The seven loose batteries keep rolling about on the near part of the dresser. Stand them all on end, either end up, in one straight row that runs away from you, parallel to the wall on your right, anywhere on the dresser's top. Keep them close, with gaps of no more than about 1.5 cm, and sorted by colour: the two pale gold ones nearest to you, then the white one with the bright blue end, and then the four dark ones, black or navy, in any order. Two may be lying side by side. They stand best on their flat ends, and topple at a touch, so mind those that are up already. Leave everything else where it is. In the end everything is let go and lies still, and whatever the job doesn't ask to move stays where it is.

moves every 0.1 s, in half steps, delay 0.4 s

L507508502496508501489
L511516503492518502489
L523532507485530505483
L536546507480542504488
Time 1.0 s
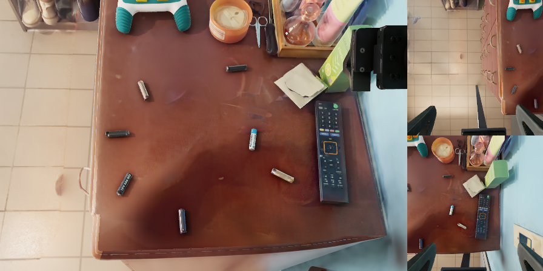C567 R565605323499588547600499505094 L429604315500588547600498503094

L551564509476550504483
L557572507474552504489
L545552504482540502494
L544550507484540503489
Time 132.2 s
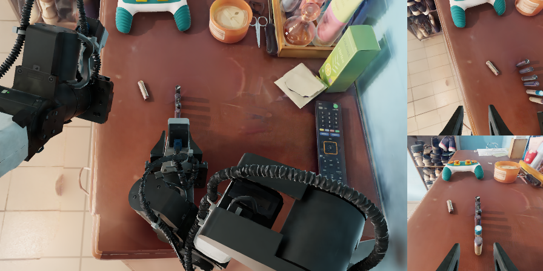C567 R499667325497527596600502503039 L468653339517579559597497476030

R581494512472498486500 L505542496454464508500
R583514516467494481500 L501542489456468508500
R552532504469488481500 L496534482465476509500
R547532504469484481500 L500536485464476507500
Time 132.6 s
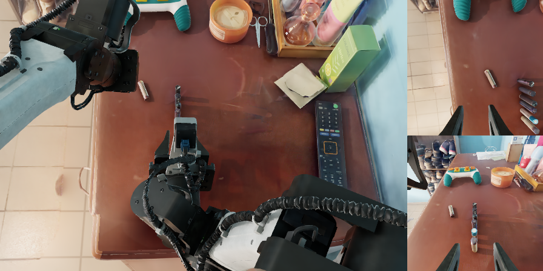C567 R503658323497527596600505502039 L474656348506589544600496495030

R551530507467482481500 L503538484462478506500
R568520516465486484500 L511540494461476504500
R544520507470484486500 L507538483466482505500
R533522506469480487495 L505540477461480502500
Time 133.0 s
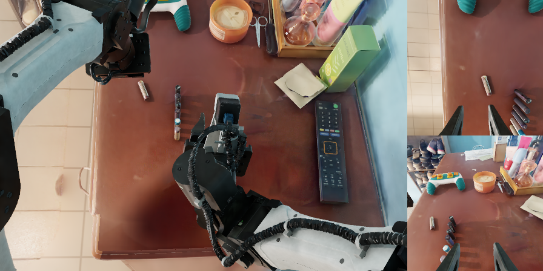C567 R516653327500535594600506497039 L476659352501595530599496510030

R528520508467480489495 L506538473458480501500
R533506517470482493500 L510538480460478498500
R515498514478482497500 L503538470463482501500
R506498511479482498500 L496538461463482501500
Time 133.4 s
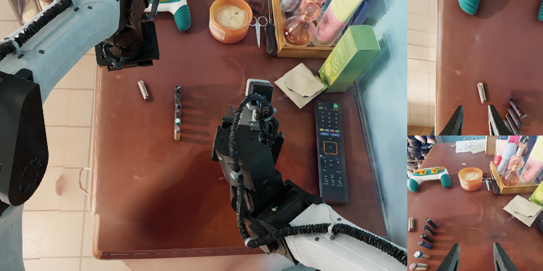C567 R528653330503542590600503495038 L479662356499597523598497519030

R502502508479482498500 L494534462463484501500
R505496509481484500500 L495532466465484501500
R501494510485486500500 L495532466466486500500
R498494507487486500500 L490532463467488502500
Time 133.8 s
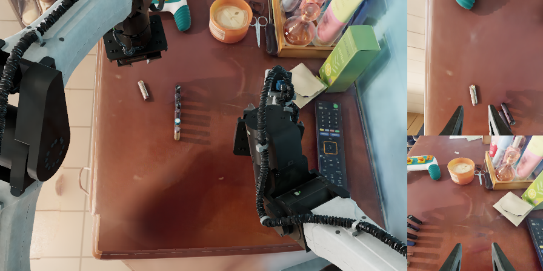C567 R536653332503552585600500496035 L482664359500599514596496527030

R494494506490488501500 L487530464472490503500
R494492508490488501495 L485530465472490503500
R497490509490488501495 L485530465472488503500
R500490513490490501500 L486530469471488501500
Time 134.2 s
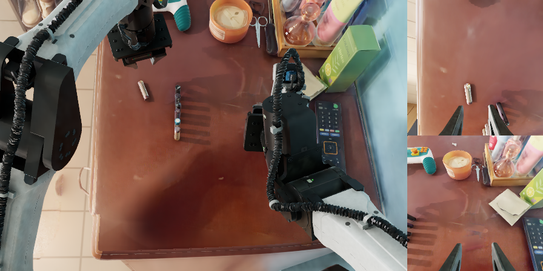C567 R540654334502558582600499498035 L484665359502600507595496532030

R497492509490490501500 L485530467472488503500
R489496506492490501500 L485528465474492504500
R487498504492490501500 L484524463477494505500
R487500504492490502500 L487522464478496505500
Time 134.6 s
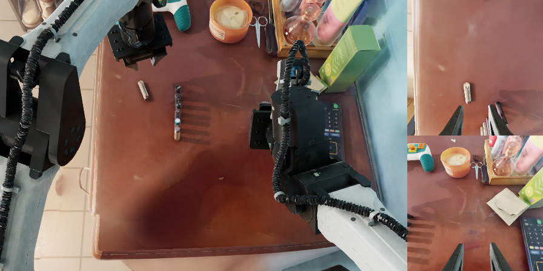C567 R542653334501561580600499499031 L484667359504600502593496536030

R485498507494490502500 L485522467478496505500
R485496507494492502500 L486522469478496505500
R487498506496492501500 L486520471480496504500
R492504502496496499500 L488514476485496505500
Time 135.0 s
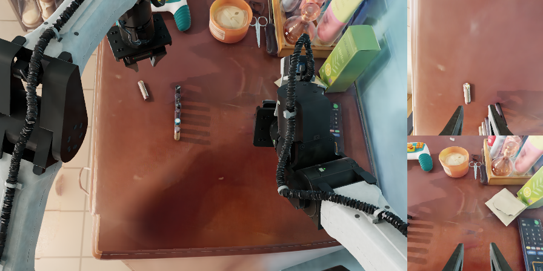C567 R542653334501562579600499500031 L484667359504600500593496538030

R497508499 L493504483492498502500
R499504498 L498498492
hold
hold
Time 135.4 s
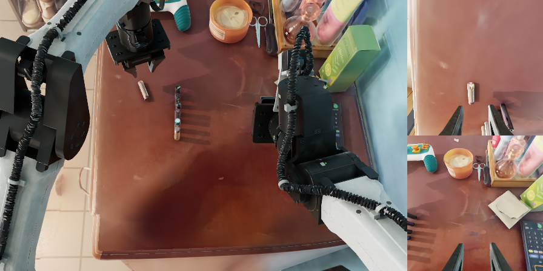C567 R541652335498562578600500503031 L483670357503600494592500539030

hold
hold
hold
L501514497497502499500
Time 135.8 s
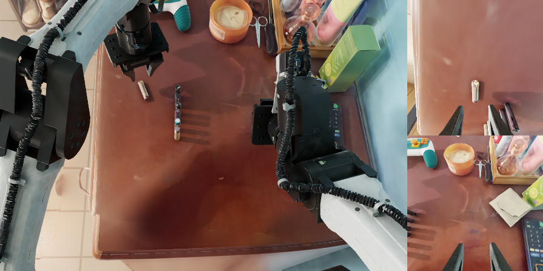C567 R541653335498564577600500504031 L482670355502600491592502540030

L501528496493502498500
L501528496493502498500
L501536497492502496500
L499542498491502497500
L499546498491502497500
L500538500493504498500
L503532501495504497500
L503528503497506497500
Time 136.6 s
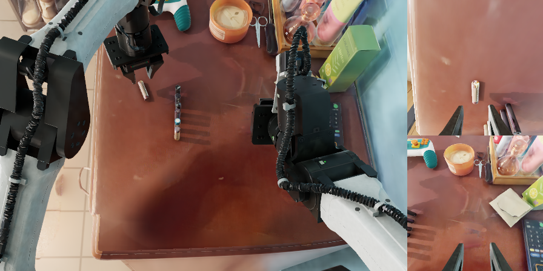C567 R541653335498564577600500504031 L482672354504599489592501540030

L504528505497506497500
L502532506497506497500
L502532506499506496500
L503524510
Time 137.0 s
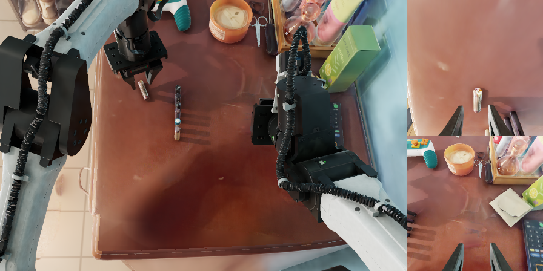C567 R541653335498564577600500504031 L482676354504599485591502541030

L503520510501506497500
L502518508
L502518508
L503516510
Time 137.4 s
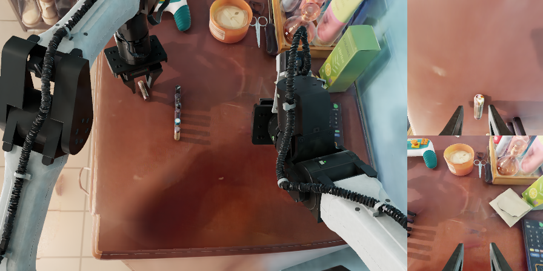C567 R541653335498564577600499503031 L482678353505598482591503541030

L503516510
L503514510
L503508510
L502508508
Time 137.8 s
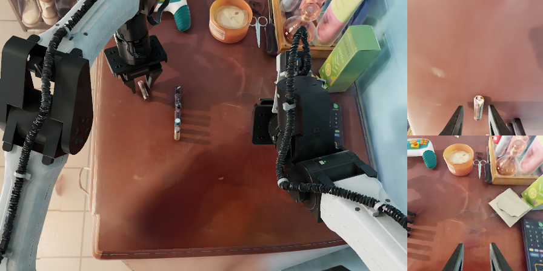C567 R541653335498564577600499503031 L482679353505598482591503541030

L502508508
L502506506
L502506506
L501506504
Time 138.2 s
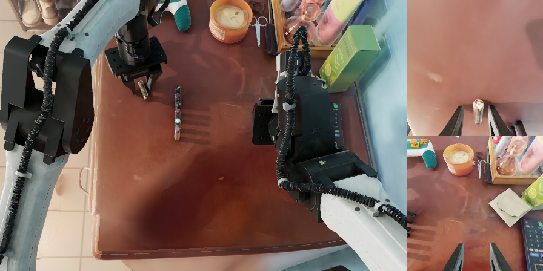C567 R541653335498564577600499503031 L482680353505598482592502539030

L501506504
L501506502
L500506500
L500506500
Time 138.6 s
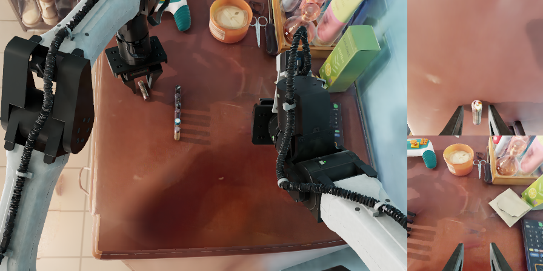C567 R541653335498564577600499503031 L482680354506598482592502538030

L499506498
L499506498
L499506498
L499506498
L499506498
L499506498
L499504498
L499500498
L499500498500498500470
L499500498500498500470
L496502495499498503489
L496500493497500503491
L496500493497500503491
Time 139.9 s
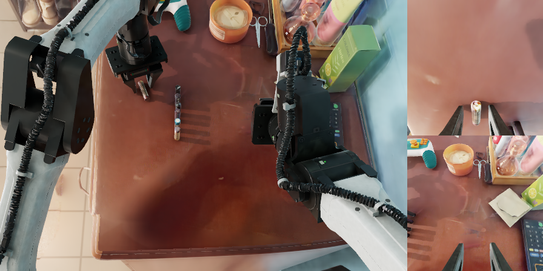C567 R541653335498564577600499503031 L483680354506598483592501538021

L496500495499500503491
L496484495501500504491
L496468495504500505491
L494460496513500508491
L492452496521500512491
L490438495535500518491
L494424494545502521491
L498410492553504523491
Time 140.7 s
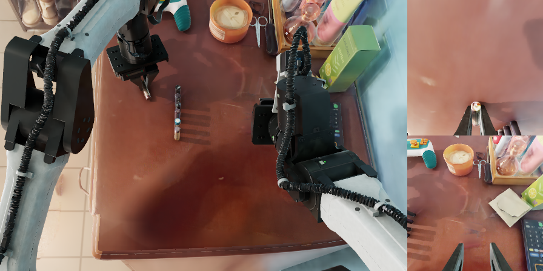C567 R541653335498564577600499503031 L483680355507598484592500539010

L505396503561504520491
L507386510568502516491
L509380514572502515491
L507382510574502514491
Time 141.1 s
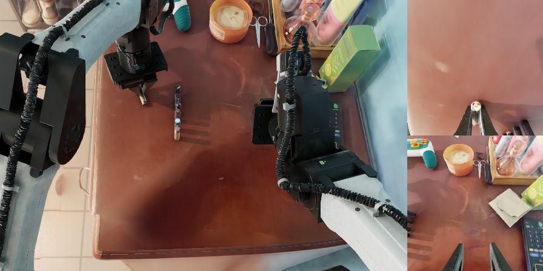C567 R541653335498564577600499503031 L482679350499600493593504538010

L509386508573502512491
L509390503571502513491
L511390503573502510491
L513392502575502510491
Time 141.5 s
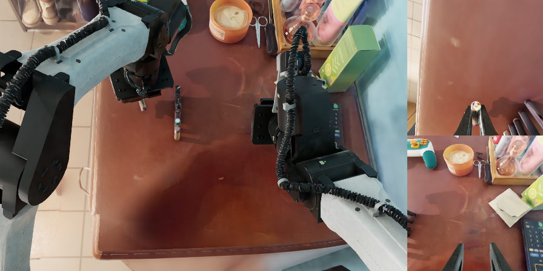C567 R541653335498564577600499503031 L482672345488598515594506534010

L512392498574502508491
L514392498575504505491
L516392497575504505491
L517392495575506503491
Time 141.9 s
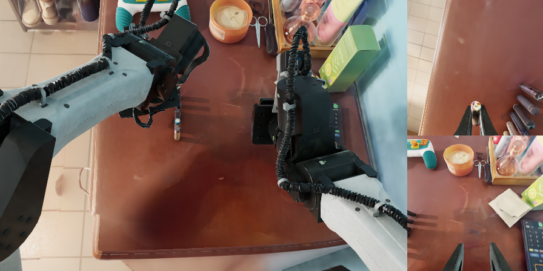C567 R541653335498564577600499503031 L484667340481590539595507529010

L519392494576506501491
L520394491574508502491
L522392489575510499491
L525392488575512497491
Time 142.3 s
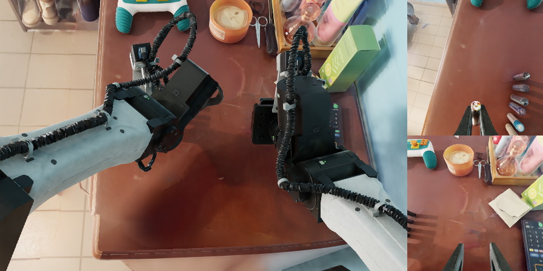C567 R541653335498564577600499503031 L485663334478575562597508525010

L527390485573514493491
L531394486568516491491
L533398485565516486491
L535416485556514484491
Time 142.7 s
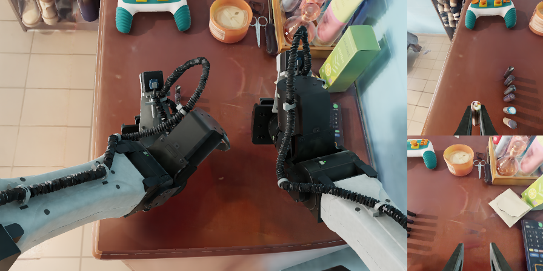C567 R541653335498564577600499503031 L488660329481556581598508517010

L534436483546510481491
L534464483534504483491
L530486482526500483491
L527488487520498483491
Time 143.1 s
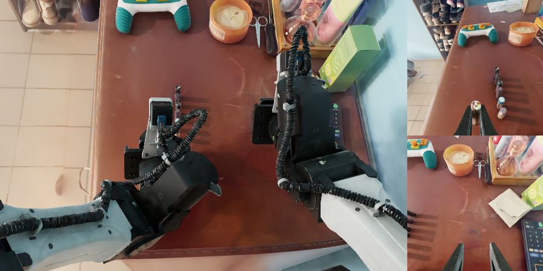C567 R541653335498564577600499503031 L491658324491535593599509506010

L524488488518496484491
L519482494515494482491
L518484496513494483491
L518484503513494483491
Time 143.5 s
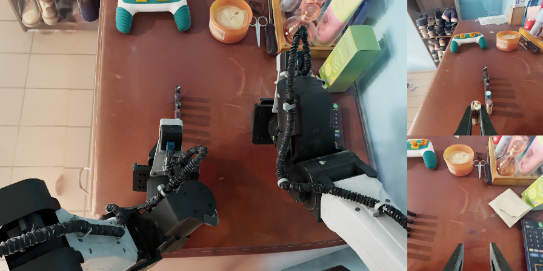C567 R541653335498564577600499503031 L497662319498525597600508500010

L520484504513494481491
L521482508513496481491
L523476512512496479491
L523470514512496479491
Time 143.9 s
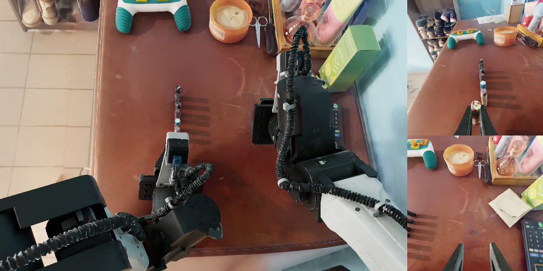C567 R541653335498564577600499503031 L498666318497523597600509501010

L522470516512496479491
L521466514512496479491
L519466515511496482491
L519466513511496482491
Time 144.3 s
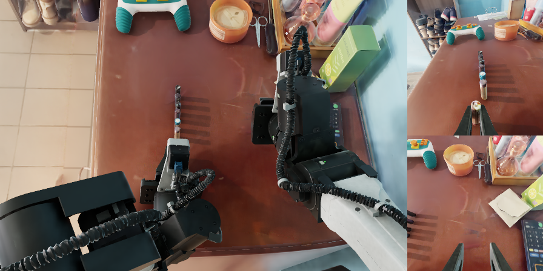C567 R541653335498564577600499503031 L498672318497523597600510501010

L519466515511496482491
L519470513510498484491
L517468513510498484491
L517466513510498484491
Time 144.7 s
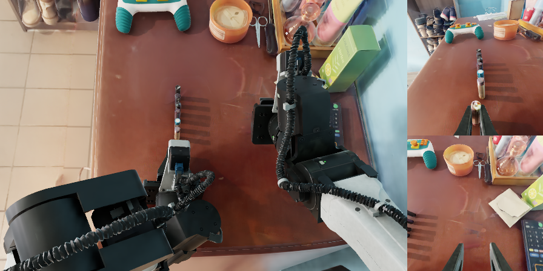C567 R541653335498564577600499503031 L499673318497522597600508501010

L517468513510498484491
L517470513508498487491
L517468513508498487491
L517468513507498489491
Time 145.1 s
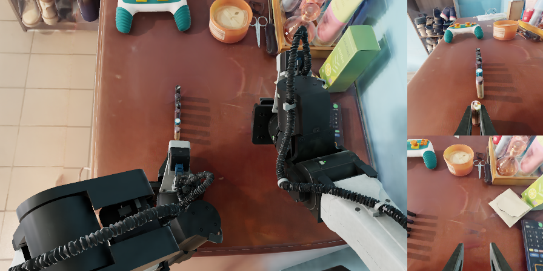C567 R541653335498564577600499503031 L499674318497522598600507501010

L514470512507498489491
L514470512507498489491
L511472509506498492491
L508476506504498492491
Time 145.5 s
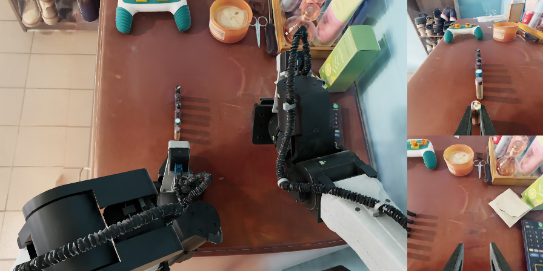C567 R541653335498564577600499503031 L499674319498521598600505501010

L506478504504498494491
L503480503
L501484502
L498488501
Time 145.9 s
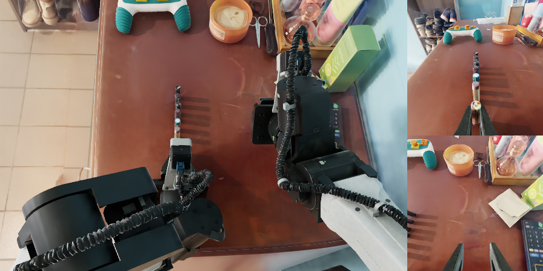C567 R541653335498564577600499503031 L501673320498520598600503502010

L498494501
hold
hold
hold
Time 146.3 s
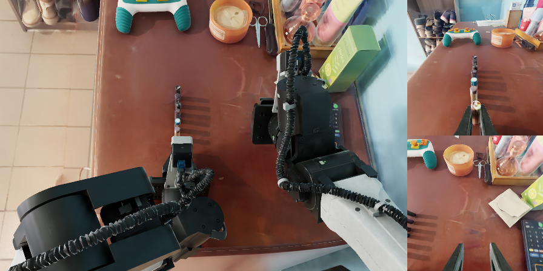C567 R541653335498564577600499503031 L501671320498518598600501502010

hold
L500506506
L499508511
L499510511
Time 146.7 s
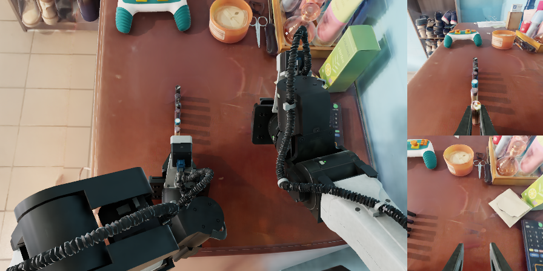C567 R541653335498564577600499503031 L501670320497518598600501503010

L502518508
L506528504497504503491
L505536503495506504491
L504542501496506506491
L504538499496506506491
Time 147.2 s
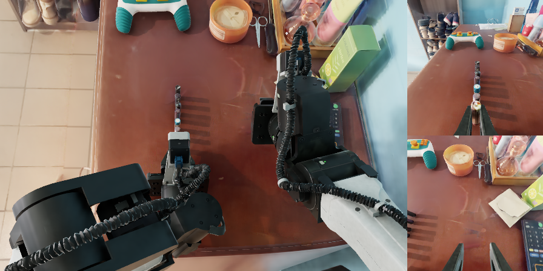C567 R541653335498564577600499503031 L500669322496516599600499505010

L508532498496506506491
L508524498495506504491
L508522498495506504491
L506524498495506504491
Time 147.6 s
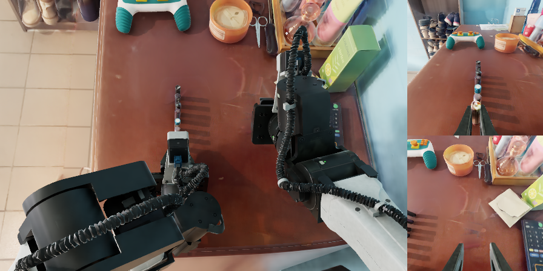C567 R541653335498564577600499503031 L500670322495516599600499505010

L505524496495506504491
L506522498495506504491
L506516498497504503491
L504508499
L502504499
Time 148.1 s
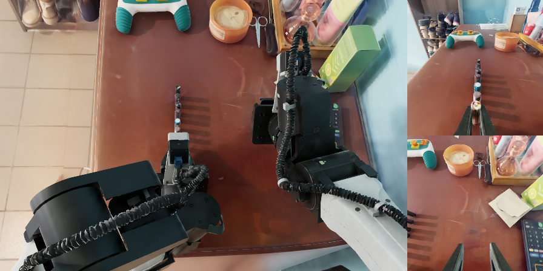C567 R541653335498564577600499503031 L500671322495516599600499505010

hold
hold
hold
L500500500500500500531
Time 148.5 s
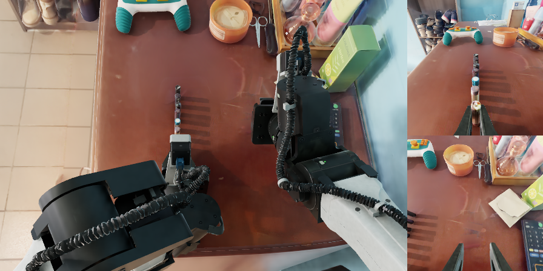C567 R541653335498564577600499503031 L501674322497518598600501503010

L500500500500500500531
L500500500500500500522
L499500498
hold
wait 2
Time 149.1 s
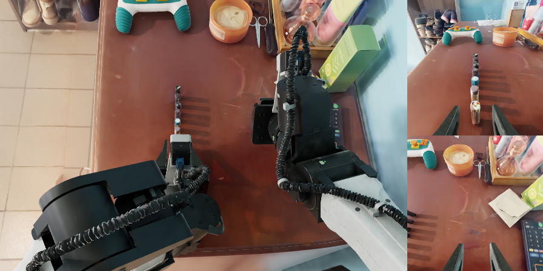C567 R541653335498564577600499503031 L501674322497518598600501503039

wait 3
L498494488
L499488477
L497480472
L493472466
L488462468
L485462471500494500500
L471458469494494502500
L458454467487494504500
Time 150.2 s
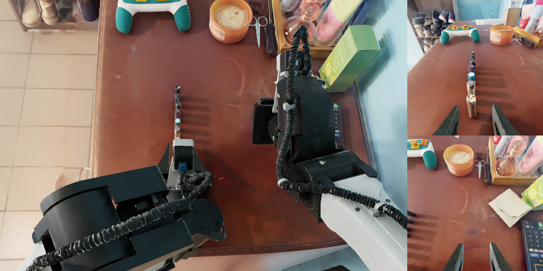C567 R541653335498564577600499503031 L502674320499518598600501501039

L432444463478492503500
L411446459470494505500
L396466456464496512508
L394490456460498519508
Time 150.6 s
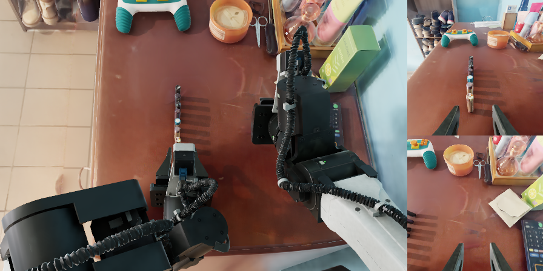C567 R541653335498564577600499503031 L503667316500519598600499500039

L406514461463500522505
L409524466462500525505
L416522468464500520505
L423514470468500517500
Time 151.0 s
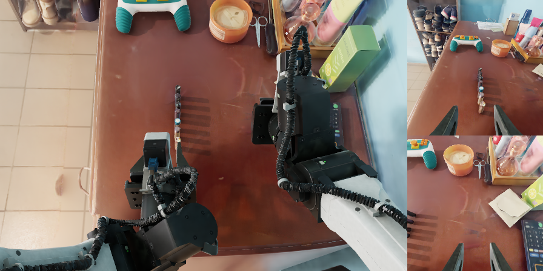C567 R541653335498564577600499503031 L494652311501527596600490502044

L441510475475500512500
L453508479476500512500
L461504483480500509500
L466492486482498504500
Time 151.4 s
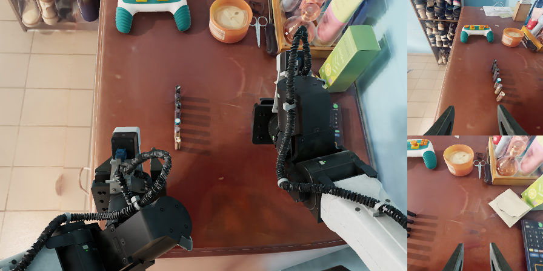C567 R541653335498564577600499503031 L483650308499540592600496502051

L471484488485498500500
L474484490487498500500
L474488490487498500508
L474488490487500500508
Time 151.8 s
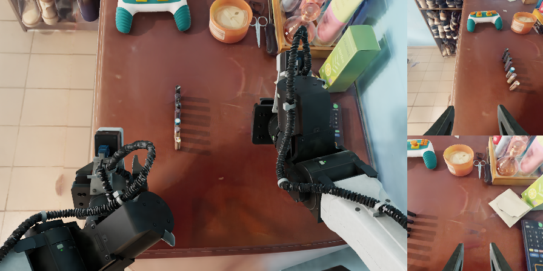C567 R541653335498564577600499503031 L477652305498550587600501502051

L478486490489500499505
L482486491494500500500
L489488493
L490488495
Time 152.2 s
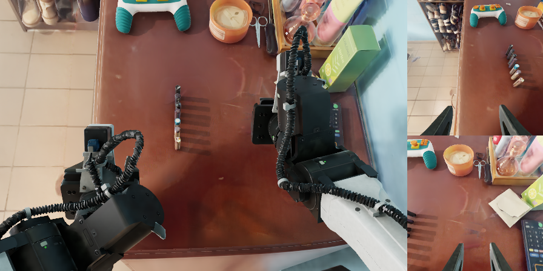C567 R541653335498564577600499503031 L474651304497555584600501503057

L492486496
L493486498
L493486498
L494492500
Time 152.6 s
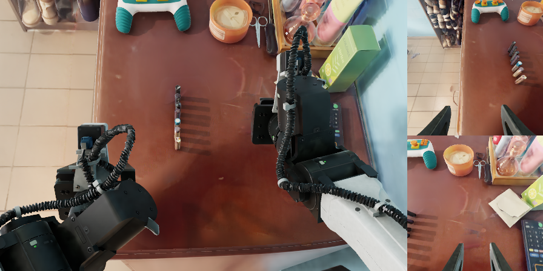C567 R541653335498564577600499503031 L473651303497558582600501503059

L496496499
hold
hold
hold
